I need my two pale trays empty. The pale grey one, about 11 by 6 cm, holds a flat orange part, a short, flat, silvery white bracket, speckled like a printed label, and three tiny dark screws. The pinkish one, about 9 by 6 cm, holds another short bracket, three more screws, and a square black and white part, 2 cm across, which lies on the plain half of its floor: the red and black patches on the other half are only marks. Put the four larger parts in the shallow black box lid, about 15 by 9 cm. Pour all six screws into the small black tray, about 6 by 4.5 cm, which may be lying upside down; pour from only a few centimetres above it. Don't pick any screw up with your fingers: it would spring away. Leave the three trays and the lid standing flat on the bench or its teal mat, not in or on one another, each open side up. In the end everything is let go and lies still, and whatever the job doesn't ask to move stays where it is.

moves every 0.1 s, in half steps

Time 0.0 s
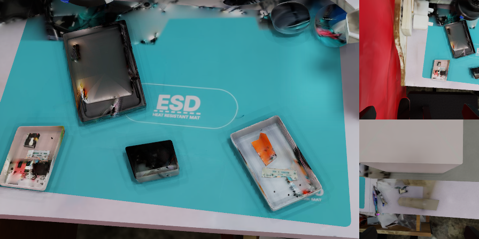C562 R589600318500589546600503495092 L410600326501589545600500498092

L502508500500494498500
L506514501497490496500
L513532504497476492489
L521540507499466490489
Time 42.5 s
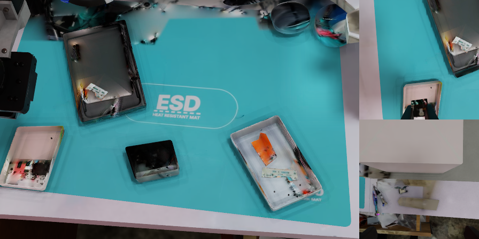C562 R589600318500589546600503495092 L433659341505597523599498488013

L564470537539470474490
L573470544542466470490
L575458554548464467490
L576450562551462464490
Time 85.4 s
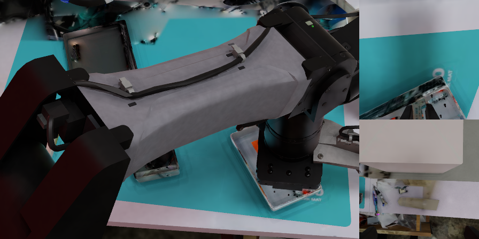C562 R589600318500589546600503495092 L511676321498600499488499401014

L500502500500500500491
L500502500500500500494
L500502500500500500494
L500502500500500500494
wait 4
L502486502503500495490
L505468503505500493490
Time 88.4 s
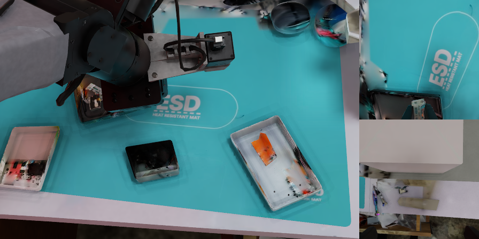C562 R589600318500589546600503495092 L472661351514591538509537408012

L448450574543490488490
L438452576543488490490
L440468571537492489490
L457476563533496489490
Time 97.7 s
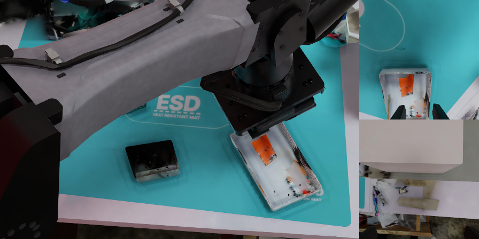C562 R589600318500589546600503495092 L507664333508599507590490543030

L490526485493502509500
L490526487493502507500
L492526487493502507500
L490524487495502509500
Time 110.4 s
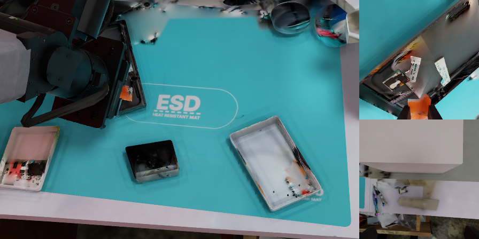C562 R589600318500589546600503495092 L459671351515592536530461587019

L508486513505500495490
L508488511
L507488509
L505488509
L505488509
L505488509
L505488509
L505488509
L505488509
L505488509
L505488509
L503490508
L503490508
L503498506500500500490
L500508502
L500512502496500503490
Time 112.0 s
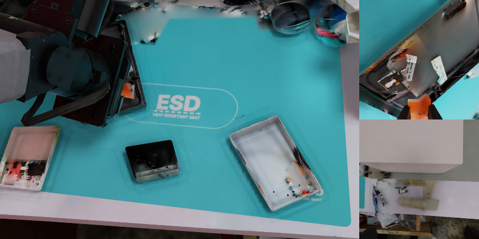C562 R589600318500589546600503495092 L460670351516592537530460587019

L500518500
L500518498494500503514
L500510500496500503510
L500504502498500500507
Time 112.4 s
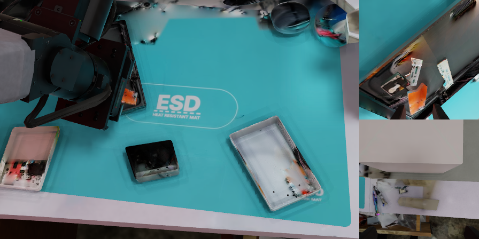C562 R589600318500589546600503495092 L460673351515592535530462587030

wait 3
L501486506504500499500
L501472508508500499500
L506434513517500493500
L509396519527500490500
L522376513533504493500
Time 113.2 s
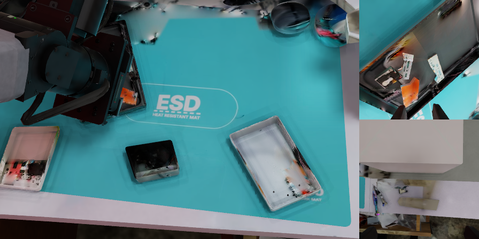C562 R589600318500589546600503495092 L460667352518590540529457585029

L535372503536506499500
L553412478530510514510
L567446460524514529510
L551468462516510530506
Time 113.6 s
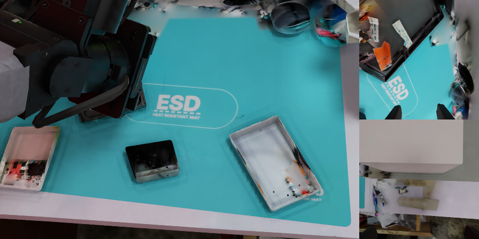C562 R589600318500589546600503495092 L471656349519585550538447576038

L539474462517506532509
L535474463517504536509
L529478465517502534505
L540482458516504538508
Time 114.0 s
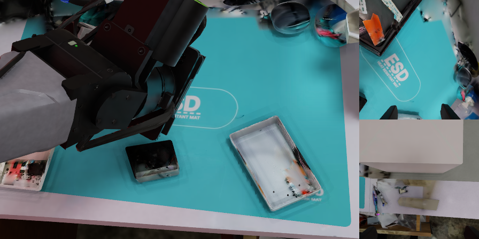C562 R589600318500589546600503495092 L481653343513583554551447568048

L538490456516502540508
L529498461514500540505
L530500455514502542509
L528498456515502544509
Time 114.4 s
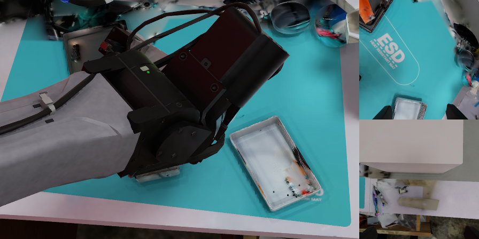C562 R589600318500589546600503495092 L491653337505581558563452561060

L523496460514502540505
L528494456516504542509
L526494454517504546508
L522494458517502544500
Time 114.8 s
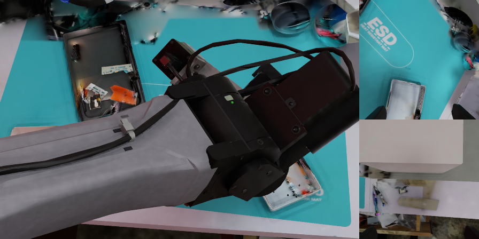C562 R589600318500589546600503495092 L502653330499578563573458554070

L526494454517504544509
L522492454519506548509
L516490459519504544505
L520496455519508548507
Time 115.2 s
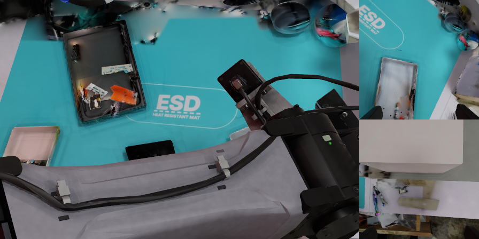C562 R589600318500589546600503495092 L512654323493574567582466547080

L516498457517508550507
L502496469517504544500
L486510476512504541500
L471518484507502537500
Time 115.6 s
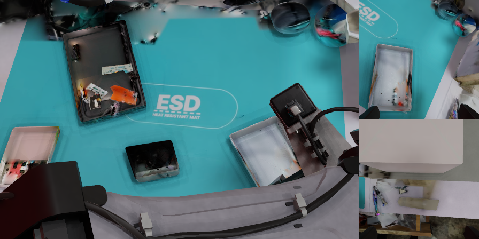C562 R589600318500589546600503495092 L518656318486571569588476542085

L472516490507502531500
L473518492506502527500
L473516494505502523500
L473514494503502524500
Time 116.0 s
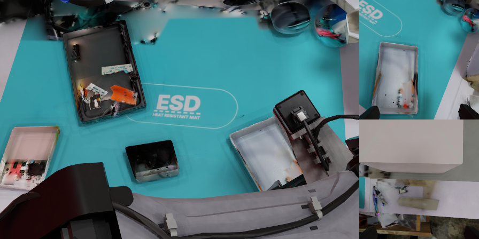C562 R589600318500589546600503495092 L517660318483571568589481542085

L473518494503502524500
L473518494503502522500
L473512494503502520500
L473512494501504520500
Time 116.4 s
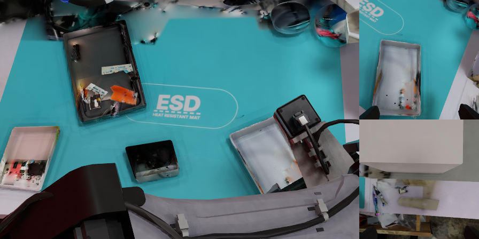C562 R589600318500589546600503495092 L517662318482571568589483542085

L473518494501504520500
L473520494501504520500
L473520492501504520500
L473520492501502520500
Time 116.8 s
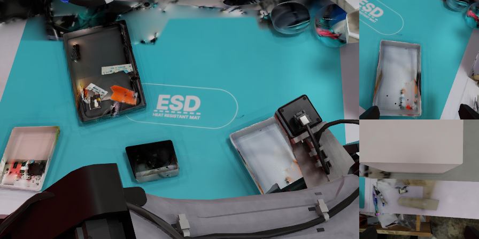C562 R589600318500589546600503495092 L517663318481571568590484542085

L475518492501502518500
L475516492501502518500
L475514492501502518500
L476512491500502516500
L476512491500502516500
L476512491500502516500
L476512491502504516500
L476512491502504516500
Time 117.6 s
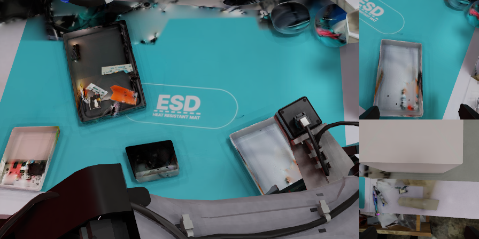C562 R589600318500589546600503495092 L516664318480571567590486541085

L477510493502502516500
L481506497502502514500
L481504497502502514500
L481504497502502514500
L483504496502502512500
L483504496502502512500
L483504496502502512500
L483504494502502512500
L483504494502502512500
L481504497502502512500
L481504497502500512500
L481504497502500512500
L481504497504500512500
L482504499504500512500
L482502499504500512500
L482502499504500512500
L477506497502500514507
L473510498502500516507
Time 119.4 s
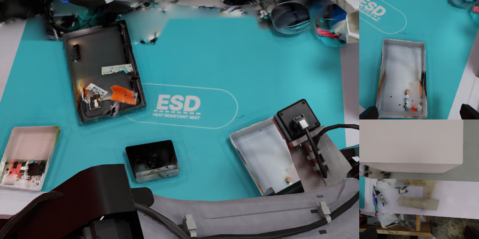C562 R589600318500589546600503495092 L516665317480571567590487541089

L473510498502502516500
L469514498501502518500
L467514499501502518500
L474510500500502516500
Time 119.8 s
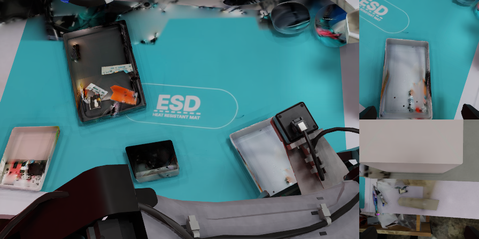C562 R589600318500589546600503495092 L514666317478571567591490541091

L475514498500502516500
L477518497500502516500
L477520497500500516500
L475522498501500518500
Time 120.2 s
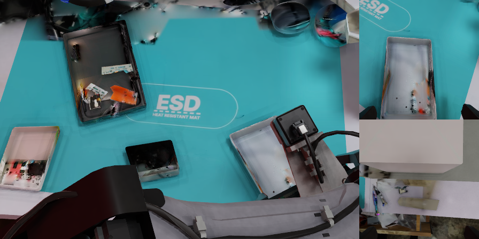C562 R589600318500589546600503495092 L514668317477571566591492540091

L475522498500500516500
L477516497502500516500
L477514497502500516500
L477516497502500516500
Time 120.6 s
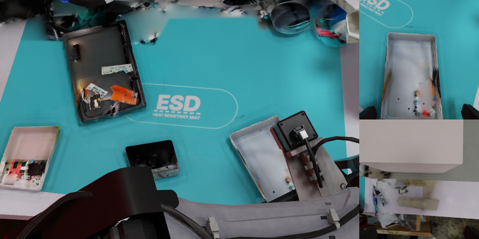C562 R589600318500589546600503495092 L513671317475571566591495540091

L477516497502500516500
L477514497502500516500
L477514497502500516500
L477512497502500514500
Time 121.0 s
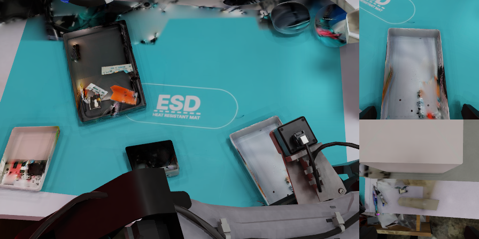C562 R589600318500589546600503495092 L512674316473571565591498540091

L477512497502500514500
L477512497502502516500
L475514498502500516500
L475516496500500516500
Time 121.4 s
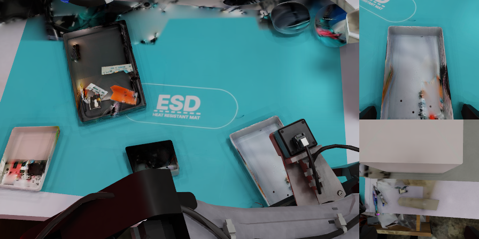C562 R589600318500589546600503495092 L512675316472571565592499540091

L475520496500500516500
L500500500500500500500
hold
hold
hold
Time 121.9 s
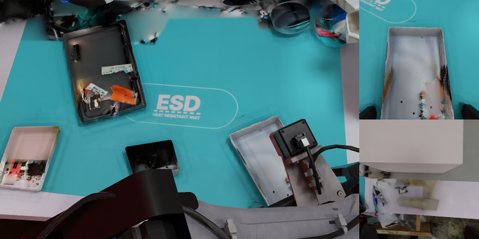C562 R589600318500589546600503495092 L512675316471570565592500540091

L500500500500500500462
L500502500500500500462
L500502500500500500480
L500502500500498500491
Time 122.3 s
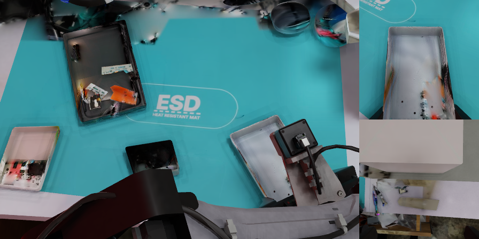C562 R589600318500589546600503495092 L512675316472570565592500540063

L500502500500498500491
L500500500500500500490
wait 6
L502488500501500496490
L504474501503498492490
L510440503506500483490
L517408506508500475490
L507382503505502465490
L494368501502504459490
L464384491492510459490
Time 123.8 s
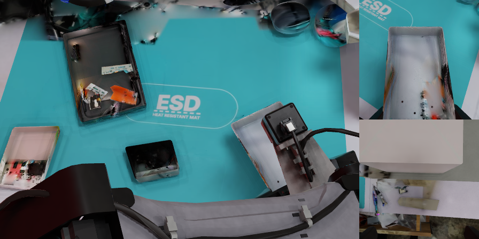C562 R589600318500589546600503495092 L512663316482574565591487539063

L446408490484516458490
L456442492485514468490
L462450491483518466490
L465454485482520462490
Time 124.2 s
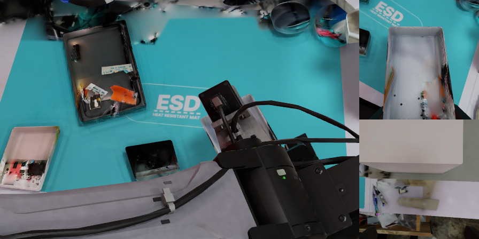C562 R589600318500589546600503495092 L502655314497581558591478536063

L465460483483518468490
L461446485485520464490
L465442485482522458490
L465456483485520466490
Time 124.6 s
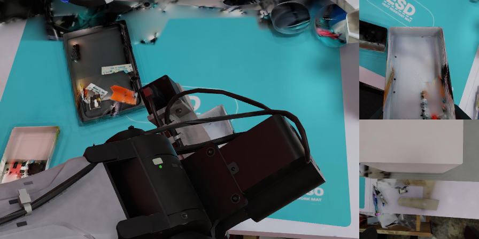C562 R589600318500589546600503495092 L491651311511587548589470533063

L461450481483520464490
L462450475482524460490
L467462479485522468490
L467458481483524464490
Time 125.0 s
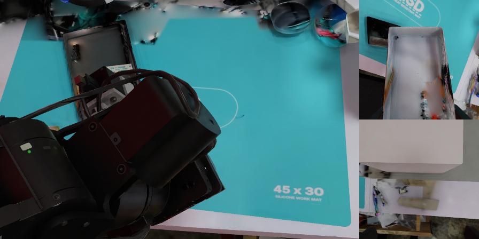C562 R589600318500589546600503495092 L483645309527588538586460532063

L472462478480528462490
L477474481484522470490
L483476482483524468490
L491482483481526464490
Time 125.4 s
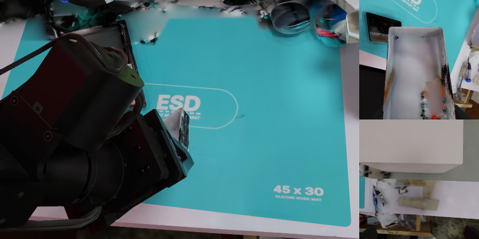C562 R589600318500589546600503495092 L478643309541587527582452531063

L484488488474526461490
L485486492474524457490
L496482488475524455490
L502488484476524459490
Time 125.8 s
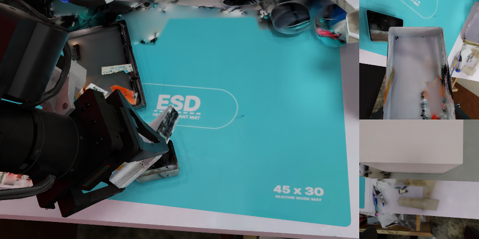C562 R589600318500589546600503495092 L473642312556581515574443535063

L505494481479520467490
L507494481479518469490
L506492483482514470490
L500492488482512470490
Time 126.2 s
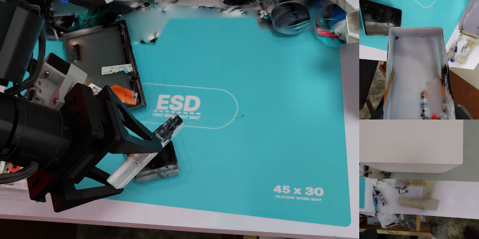C562 R589600318500589546600503495092 L472644312565575504569438538063

L504490487486510476490
L504488487489510477490
L506484487491510479490
L504484489493508483490
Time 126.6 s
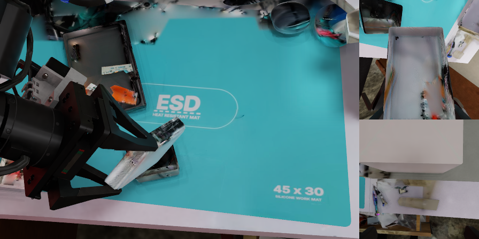C562 R589600318500589546600503495092 L471645313570571499565436541063

L507482491496506486490
L509480491500506488490
L509480493500504488490
L509480493501504490490
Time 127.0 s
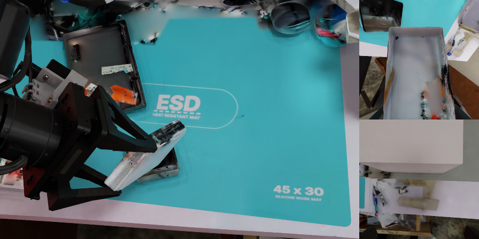C562 R589600318500589546600503495092 L471645312571570498565436541063

L507480493501504490490
L507480493501504490490
L507480493501504490490
L507480493501504490490
L507482493501504490490
L507482493501504490490
L507482493501504490490
L507482493501504490490
L507482493501504490490
L505484495501502492490
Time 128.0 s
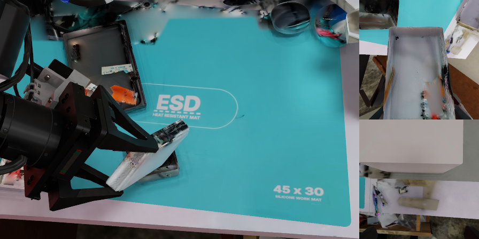C562 R589600318500589546600503495092 L472644312573568497563434541063

L503486495
L502490498
L502490498
L500492498
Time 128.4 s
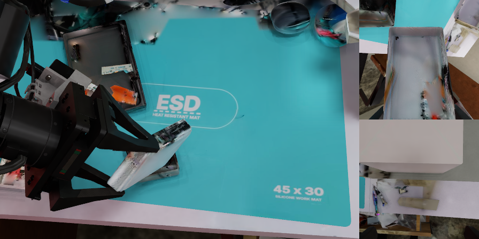C562 R589600318500589546600503495092 L472643312574567496563433541063

L500492498
L500492498
L500492498
L500492498
L500492498
L500492498
L500496498
hold
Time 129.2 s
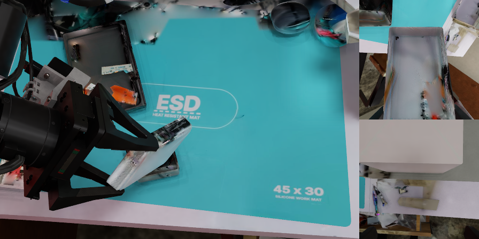C562 R589600318500589546600503495092 L473642312574567497562432540063

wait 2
L498502500496500499490
L496504501493500495490
L493506505488500490490
L493510507486502486490
